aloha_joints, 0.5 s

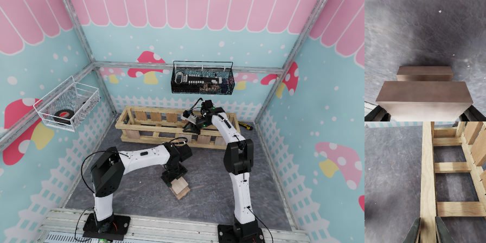R joints 17 133 127 -61 -51 -61, 458 -23 179, 0 82 -57, 100 -1 -1, 19. L joints -52 110 82 -60 9 -96, 201 5 57, -12 -12 -99, 70 -72 0, 77. Camera -105 -41 824, 70 4 -72, 7 -100 1
[-0.902, 1.914, 1.423, -1.049, 0.163, -1.678, 0.82, 0.300, 2.320, 2.221, -1.061, -0.897, -1.057, 0.20]

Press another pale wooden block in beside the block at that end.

[-0.959, 1.723, 1.386, -1.055, -0.253, -1.527, 0.39, 0.300, 2.320, 2.221, -1.061, -0.896, -1.057, 0.00]
